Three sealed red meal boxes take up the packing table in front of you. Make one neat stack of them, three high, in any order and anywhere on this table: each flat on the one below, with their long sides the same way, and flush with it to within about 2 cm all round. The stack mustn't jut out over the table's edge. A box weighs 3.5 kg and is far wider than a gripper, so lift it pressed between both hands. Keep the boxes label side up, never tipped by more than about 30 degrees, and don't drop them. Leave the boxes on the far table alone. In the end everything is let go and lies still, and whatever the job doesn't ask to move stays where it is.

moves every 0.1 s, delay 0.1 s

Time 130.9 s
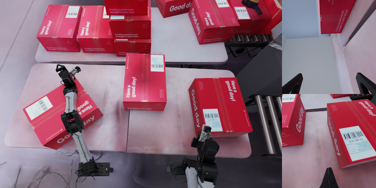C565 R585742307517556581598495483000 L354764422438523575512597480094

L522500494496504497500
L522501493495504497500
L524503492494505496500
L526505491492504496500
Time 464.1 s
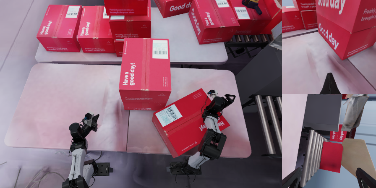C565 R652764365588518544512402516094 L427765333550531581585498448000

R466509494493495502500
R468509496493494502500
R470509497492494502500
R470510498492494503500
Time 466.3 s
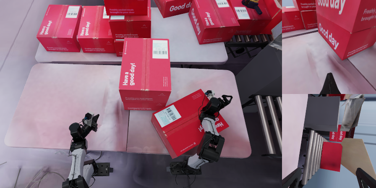C565 R646762364588517545512402513094 L427765333550531581585498448000

R475512489491496501500
R474512490491496501500
R473512490491496501500
R472512490491496502500
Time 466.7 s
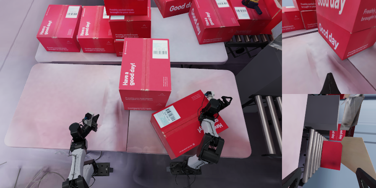C565 R645762361588516544512402513094 L427765333550531581585498448000

R472512491491496502500
R472512491491496502500
R472512491492496502500
R472511491492495501500
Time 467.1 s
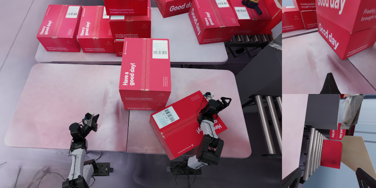C565 R643762360589517543512402513094 L427765333550531581585498448000

R472511491492495501500
R471511492492495501500
R472511493492495501500
R471511493492495501500
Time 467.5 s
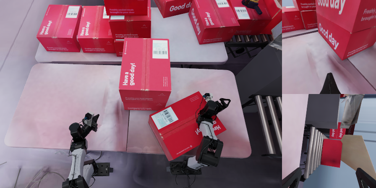C565 R641762358589516542512402513094 L427765333550531581585498448000

R471511493492495502500
R471510493492495502500
R471510493493495502500
R471510493493495501500
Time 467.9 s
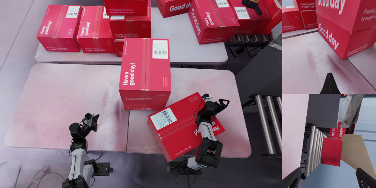C565 R639762356590517541512402514094 L427765333550531581585498448000

R472510493494495501500
R474510494493495501500
R476510496493494501500
R477510498493494502500
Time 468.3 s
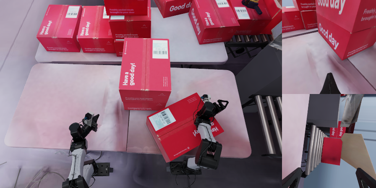C565 R638762355590517541512402513094 L427765333550531581585498448000

R478511498493494502500
R478510498493494502500
R478510498493494501500
R478509498493494501500
R478509498493494501500
R476510500493493502500
R474510502494492502500
R473509504494491502500
R471509505495490502500
R469509507495489502500
R468509509495488502500
R466509508495488502500
R464509507495488502500
R462508506495488502500
R461508505495488502500
R462508504495489502500
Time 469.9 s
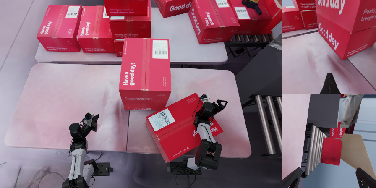C565 R636762355589517542512402514094 L427765333550531581585498448000

R464508503496490502500
R465508502496491502500
R466508501496491502500
R466508501496491502500
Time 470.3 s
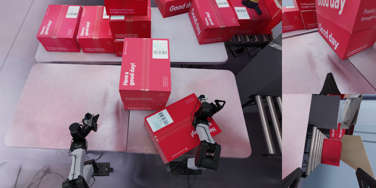C565 R633762355589517543511402514094 L427765333550531581585498448000

R466508500496491502500
R467507500496491502500
R467508499496491502500
R468507499496491502500
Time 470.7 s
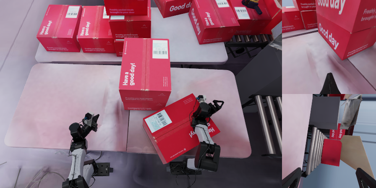C565 R630762354588517544511402514094 L427765333550531581585498448000

R468507499496492502500
R468507498496492502500
R469506498496492502500
R469506498497492502500
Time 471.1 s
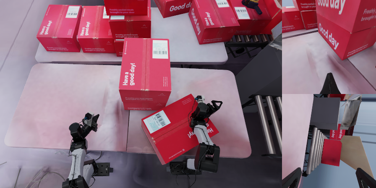C565 R627762354588517544511402515094 L427765333550531581585498448000

R469506497497492502500
R470506497497492502500
R470506497497493501500
R470505497497493501500
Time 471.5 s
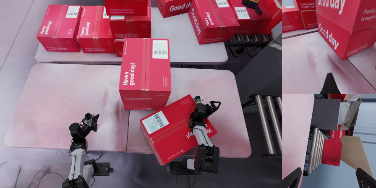C565 R625762353588517545512402515094 L427765333550531581585498448000

R470505497497493501500
R470505497497492502500
R470505497497492502500
R471505497497492501500
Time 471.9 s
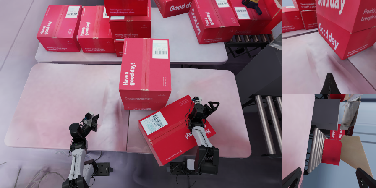C565 R622762352588517544512402515094 L427765333550531581585498448000

R471505496497492501500
R472504496497493501500
R472504496497493501500
R472504496497493501500
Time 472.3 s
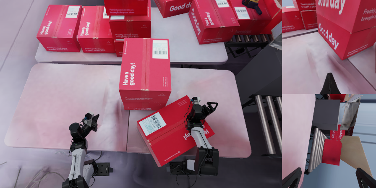C565 R620761351588517545511402515094 L427765333550531581585498448000

R472504496498493501500
R472504496498493501500
R472504496498493501500
R473504496498493502500
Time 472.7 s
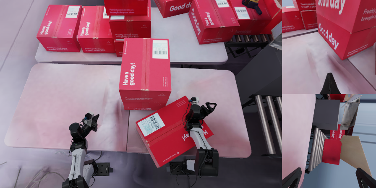C565 R618761350588517545511402515094 L427765333550531581585498448000

R473504495498492502500
R473504495498492502500
R473504495498492501500
R473503496497493501500
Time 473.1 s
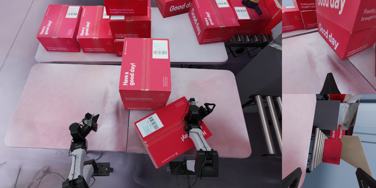C565 R615761349588517545512402514094 L427765333550531581585498448000

R473503496497493501500
R473503496497493501500
R473503496498493501500
R474503496498493501500
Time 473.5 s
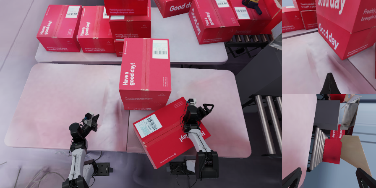C565 R613761348588517545512402515094 L427765333550531581585498448000

R474503496498492501500
R474503496498492502500
R473502495498492502500
R475502496498492501500
